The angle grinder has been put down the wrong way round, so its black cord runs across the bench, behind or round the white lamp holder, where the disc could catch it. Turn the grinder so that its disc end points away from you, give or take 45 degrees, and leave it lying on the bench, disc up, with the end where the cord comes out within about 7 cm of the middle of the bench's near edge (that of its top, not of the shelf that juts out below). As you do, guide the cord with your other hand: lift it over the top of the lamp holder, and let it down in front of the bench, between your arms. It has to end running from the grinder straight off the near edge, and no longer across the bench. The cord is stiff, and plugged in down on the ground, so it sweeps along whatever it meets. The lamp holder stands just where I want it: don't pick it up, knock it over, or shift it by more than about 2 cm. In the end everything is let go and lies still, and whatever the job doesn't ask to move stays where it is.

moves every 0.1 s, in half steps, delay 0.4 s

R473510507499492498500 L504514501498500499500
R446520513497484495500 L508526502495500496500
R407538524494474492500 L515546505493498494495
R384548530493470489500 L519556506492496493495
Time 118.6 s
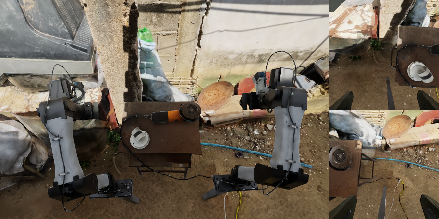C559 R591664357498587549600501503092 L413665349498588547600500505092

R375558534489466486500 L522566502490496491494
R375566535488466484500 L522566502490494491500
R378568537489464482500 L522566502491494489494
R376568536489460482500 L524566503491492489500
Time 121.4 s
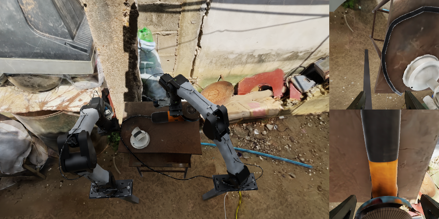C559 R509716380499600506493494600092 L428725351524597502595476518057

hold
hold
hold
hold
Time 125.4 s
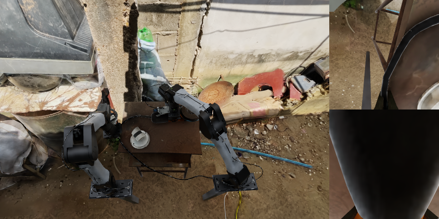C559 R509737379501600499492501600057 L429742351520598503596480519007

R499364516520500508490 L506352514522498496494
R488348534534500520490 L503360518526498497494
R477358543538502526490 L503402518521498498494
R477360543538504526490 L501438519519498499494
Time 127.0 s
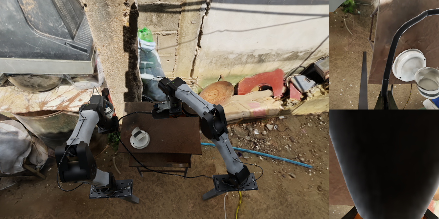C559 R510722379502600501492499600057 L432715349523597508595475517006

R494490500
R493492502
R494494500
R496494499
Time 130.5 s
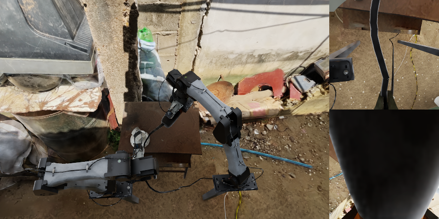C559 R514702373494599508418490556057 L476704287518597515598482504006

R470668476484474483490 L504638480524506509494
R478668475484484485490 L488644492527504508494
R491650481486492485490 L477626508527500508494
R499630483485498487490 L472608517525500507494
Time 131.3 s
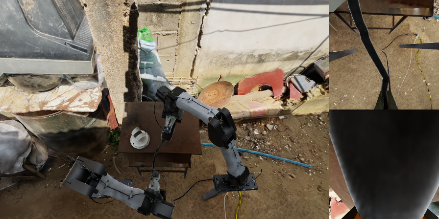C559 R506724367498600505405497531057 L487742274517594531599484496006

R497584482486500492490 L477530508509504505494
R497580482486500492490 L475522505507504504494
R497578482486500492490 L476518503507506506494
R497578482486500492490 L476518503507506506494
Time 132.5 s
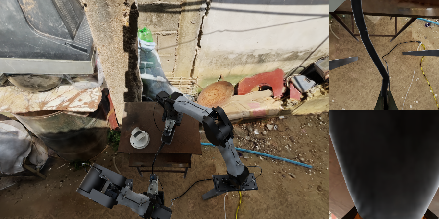C559 R507735367502600502405501532057 L484752276515591538599486494006

R500504492 L500498508
R500502494 L500498506
R500502494 L503496505
R499502496 L503496505
R499502496 L503498505
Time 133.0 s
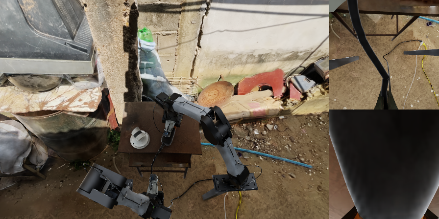C559 R507737366502600501406501533057 L483753276515591538599486494006

R501502498 L501498502
hold
hold
hold
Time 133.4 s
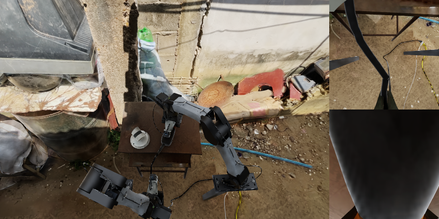C559 R506737366502600501405501533057 L483753276515591539599486494006

hold
R501502498500498500536 L502498501502502501540
R501502498500498500536 L502498501502502501540
R502504499498500499528 L501500498500500500534
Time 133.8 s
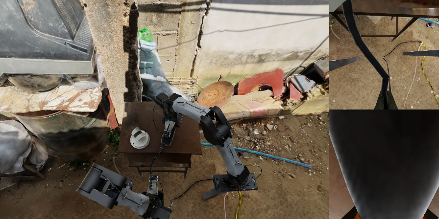C559 R506737366502600501405501532057 L483753277515591539599486494006

R511520499495502494500 L498504491494498500511
R513532498493502494500 L497506489491498502505
R514532496493502494500 L497506491493498502500
R512532495493502494500 L497506491493498502500
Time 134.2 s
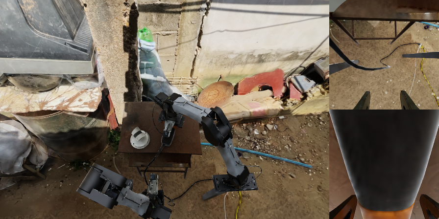C559 R505733366499600504405498531091 L484752278517589543599485492050

R512530493493502494500 L496504493493498502500
R512504493493502494500 L496484486
R512474495495500494500 L493462481
R506428502 L500420473
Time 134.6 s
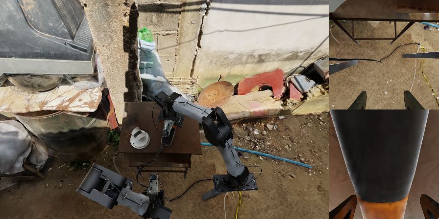C559 R505733366499600503405498531091 L484752278516589542599485492054

R492390512 L515388465495498488500
R489378517510502509500 L524372468494496484500
R489380517515502513500 L525370474494496484500
R492402512514502515500 L522390482494494486500
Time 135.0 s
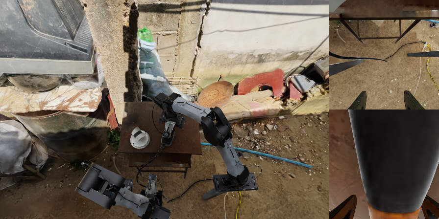C559 R507731363505600498405505531091 L479748276510590542599493491054

R495412511516500515500 L521410485495496488500
R498430508514500515500 L517448493497496491500
R498440508513500512500 L512472493497498491500
R500450506510502509500 L507484496498498493500
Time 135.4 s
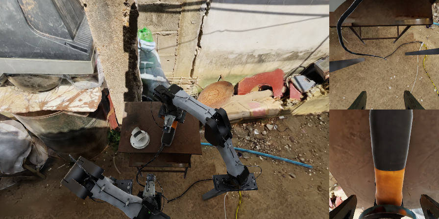C559 R506717365502600500405502531091 L481728273513590541599490492054

R500460506508502509500 L507484498498498493500
R500460506508502509500 L507484498498498493500
R500462506508502509500 L507486498498498493500
R498464506508500507500 L507486498498498493500
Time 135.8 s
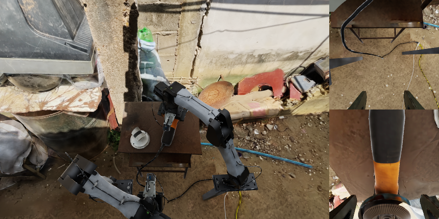C559 R506713365500600503405499531091 L482723272514590541599488493054

R498472506507500506500 L505492497
R499486502 L502496499
hold
R500504500
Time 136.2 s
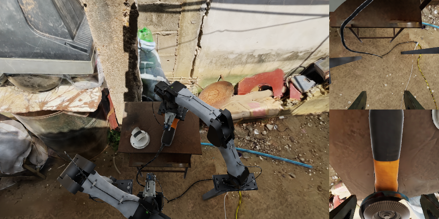C559 R506710366498600505405496531091 L483722272515590540599486493054

R500506500
R500506500
R500504500
R501506498
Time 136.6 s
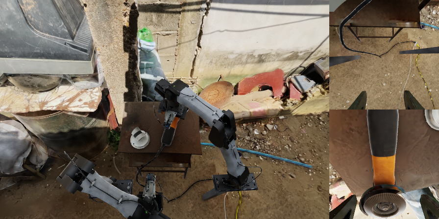C559 R505707366496600507405494531091 L483721271516590540599485494054

R500504500
R500504500
R500504500
R500504500
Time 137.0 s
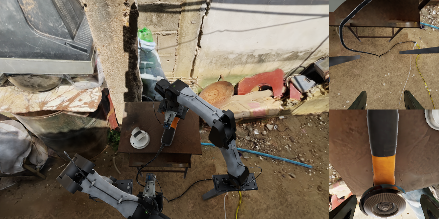C559 R505707366496600507405494531091 L483721271516590540599485494054

R500504500
R500504500
R500504500
R500504500
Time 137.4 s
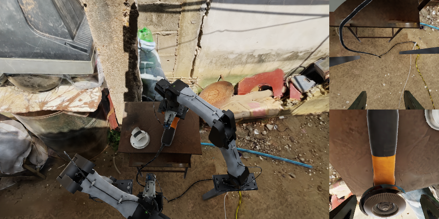C559 R505707366496600507405494531091 L483721271516590540599485494054

R500504500
R500504500
R500504500
hold
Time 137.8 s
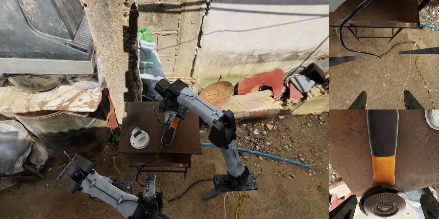C559 R505707366496600507405494531091 L483721271516590540599485494055

done
